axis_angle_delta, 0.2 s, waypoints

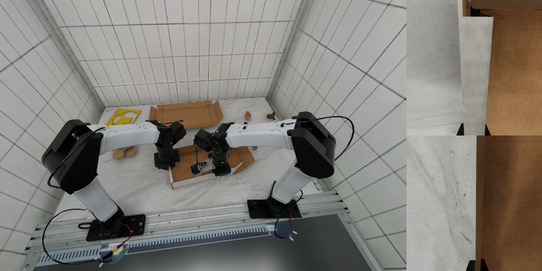R 158 -102 50, -1 -1 -100, 99 15 -1, 2. L 211 110 43, 0 1 -100, 15 -99 -2, 8. Camera -164 -1 675, 66 -7 -75, -11 -99 0

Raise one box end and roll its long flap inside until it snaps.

right position: 0.6 0.3 0.0; rotation: -0.01 -1.00 0.00 2.0; gripper: 0.0
left position: 0.0 0.0 -0.9; rotation: 0.26 -0.96 0.04 0.4; gripper: 0.0
